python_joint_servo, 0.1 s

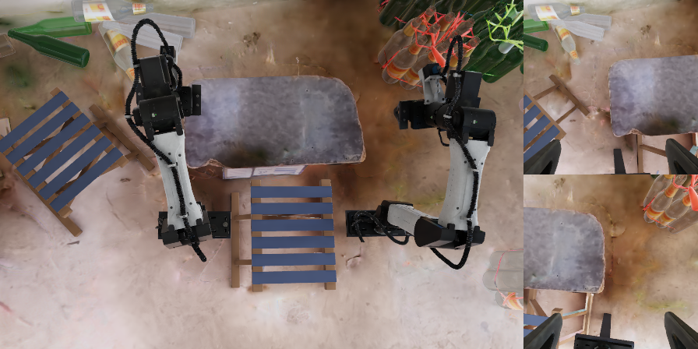R joints -5 73 91 -83 -6 -11, 259 -285 292, 44 7 -90, 13 -99 -2, 94. L joints 12 76 98 -83 7 11, 278 317 316, 50 -2 -87, -2 -100 1, 94. Camera -112 204 1290, 20 -9 -98, -2 -100 9
right.servo_j([-0.090, 1.267, 1.596, -1.452, -0.111, -0.193])
right.gripper.move(0.094)
left.servo_j([0.212, 1.334, 1.718, -1.447, 0.125, 0.191])
left.gripper.move(0.094)

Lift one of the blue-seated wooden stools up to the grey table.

right.servo_j([0.171, 1.116, 1.413, -1.396, -0.068, -0.127])
